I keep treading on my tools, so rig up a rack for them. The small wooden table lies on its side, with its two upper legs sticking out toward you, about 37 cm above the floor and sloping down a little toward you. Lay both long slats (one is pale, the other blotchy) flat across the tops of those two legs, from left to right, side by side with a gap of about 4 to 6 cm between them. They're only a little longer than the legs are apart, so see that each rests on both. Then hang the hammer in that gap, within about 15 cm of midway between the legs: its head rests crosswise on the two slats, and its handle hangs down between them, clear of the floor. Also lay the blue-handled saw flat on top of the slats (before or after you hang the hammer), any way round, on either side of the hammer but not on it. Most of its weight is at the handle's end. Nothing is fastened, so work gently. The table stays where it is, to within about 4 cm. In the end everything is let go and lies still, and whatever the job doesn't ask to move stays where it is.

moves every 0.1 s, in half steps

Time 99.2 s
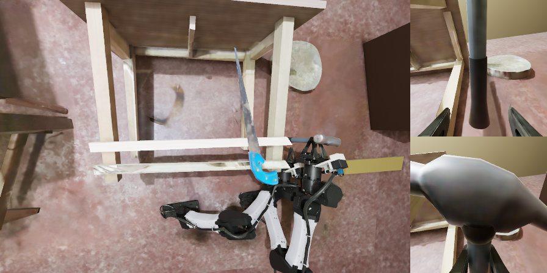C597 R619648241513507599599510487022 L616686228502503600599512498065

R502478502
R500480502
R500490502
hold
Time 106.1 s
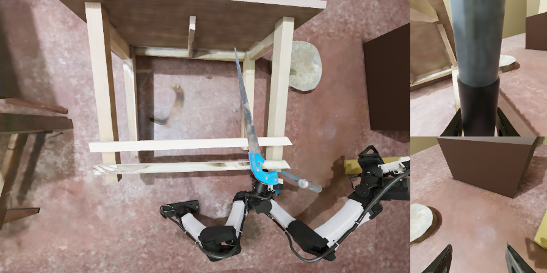C597 R696657225564545562565511425060 L595686211529497596594521472035

R515498496500506504500 L437518413494498479490
R515502496500506504500 L431524416491490469490
R515502496500506504500 L426530419488486462490
R512502497 L423540431485482456490
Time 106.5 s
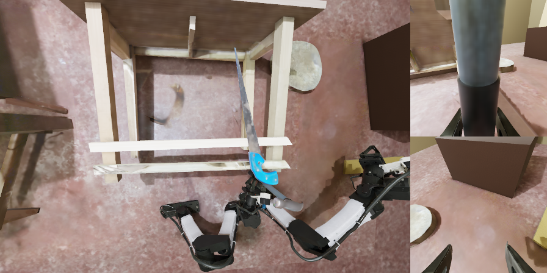C597 R697657225564546561564512424060 L584686196525494597597504475035

R508502497 L422548443483480452490
R504500498 L427560468483480454490
L435568487483480458490
L445574508486478466490
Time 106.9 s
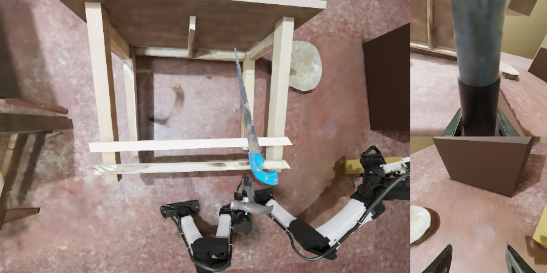C597 R697657225565546561563512423060 L571689191511496599595470489035

L452576519489478471490
L461586544492478479490
L462602566493478489490
L475614584493486505490
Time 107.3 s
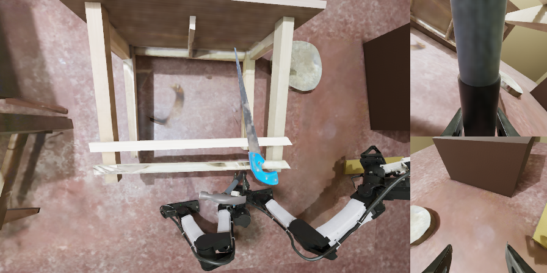C597 R697657225565546561563512423060 L562695198494497600583445503035

L488608589493494511490
L502596591492502521490
L510588590489508527490
L511580586486510535490
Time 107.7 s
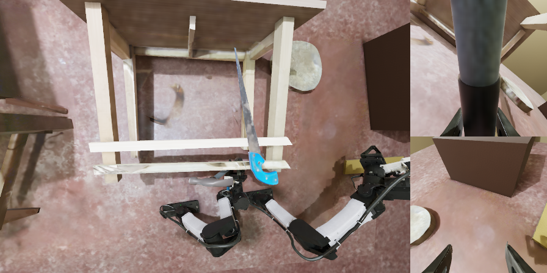C597 R697657225565546561563512423060 L557703213486498599578438510035

L509578585483512542490
L507570579483512546490
L506566577481512548490
L505560567480510550490
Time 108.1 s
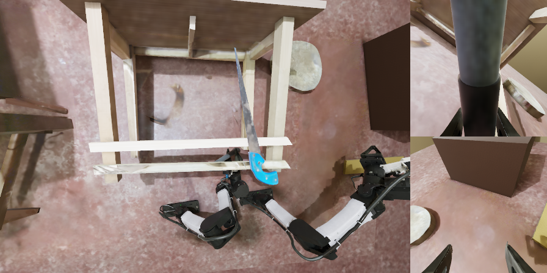C597 R697657225565546561563512423060 L556705225485500599580441512035

L503556563480510550490
L503554549483508548490
L500552540483506544490
L503554525483506540490
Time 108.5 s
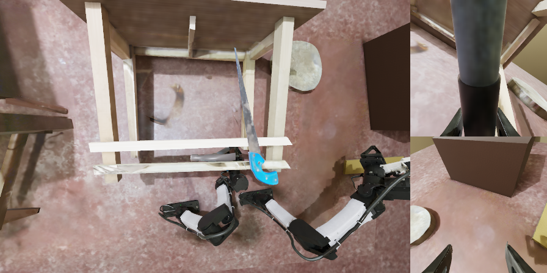C597 R697657225565546561563512423060 L554704233486501599584448513035

L506556515484506538490
L509554511486506535490
L509552509486506533490
L507552509486504533490
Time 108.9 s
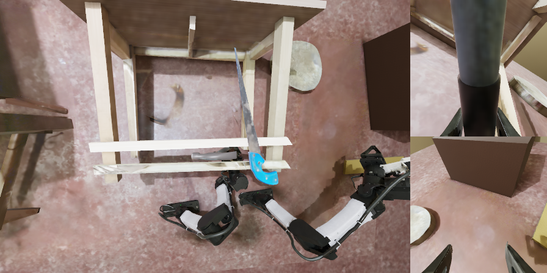C597 R697657225565546561563512423060 L554705234487502599586450513035

L507552509487504531490
L505548507489504529490
L504534504492504521490
L500514502496502514490
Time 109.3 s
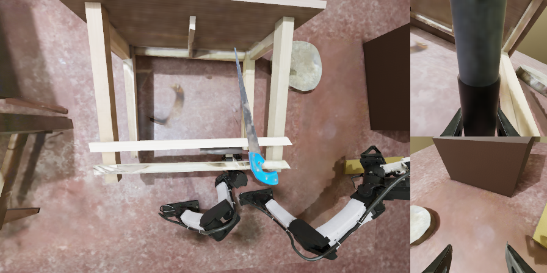C597 R697657225565546561563512423060 L556712234489506599591461512035

hold
L496498502
L496498500
L498498500503496494490
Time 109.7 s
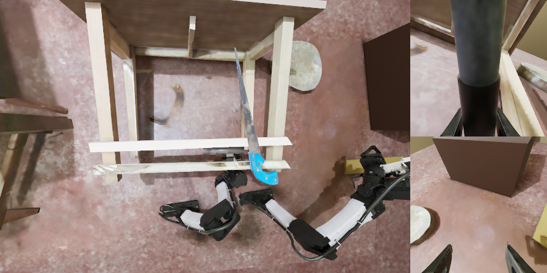C597 R697657225565546561563512423060 L556712235490506599593465512035

L498498500501496494490
hold
hold
hold
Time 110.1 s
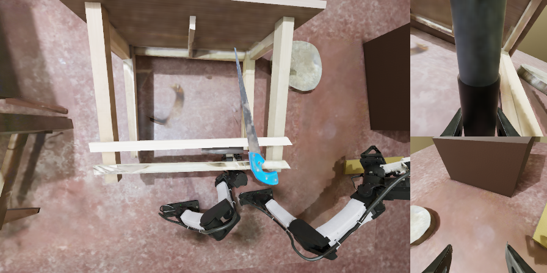C597 R697657225565546561563512423060 L555712235489506599592463513035

hold
hold
hold
hold
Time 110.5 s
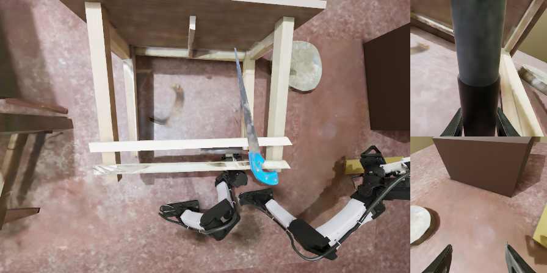C597 R697657225565546561563512423060 L555712235488506599592463514035

L502496498
L496486498504500504490
L490474499505500509490
L482460498503500508490
L472452497501502510490
L462434496501502508490
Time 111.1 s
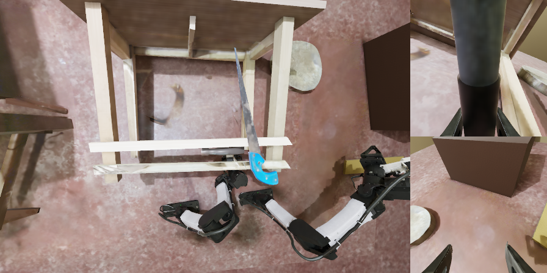C597 R697657225565546561563512423060 L554708235487505599593465514035

L456426495503502506490
L456430495501502508490
L458436493501504512490
L458442493498506516490
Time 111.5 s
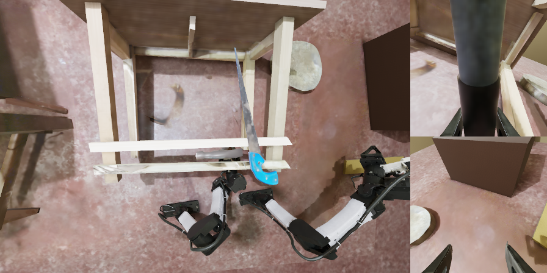C597 R697657225565546561563512423060 L547696235485504599593467515035

L460444494498508518490
L463444492500512518490
L467444492500514518490
L477452489500520518490
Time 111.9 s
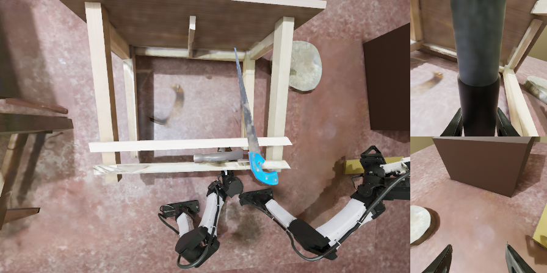C597 R697657225565546561563512423060 L540686235486503599596474514035

L487458489502526516490
L500472486502534514490
L506484483502540514490
L510494481501542510490
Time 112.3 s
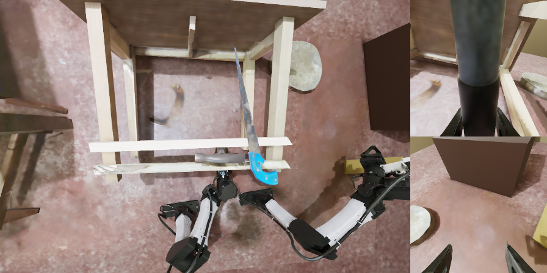C597 R697657225565546561563512423060 L538682234497502600598481503035

L512498479501544508490
L516496480504544504490
L517494478504546502490
L519494476504546500490
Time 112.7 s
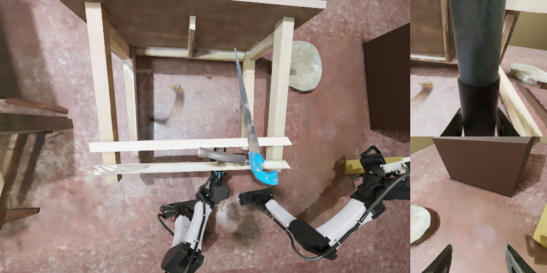C597 R697657225565546561563512423060 L538683232514504599598485487035

L519492474506546499490
L521490474506546499490
L521490472506548499490
L521484470506548497490
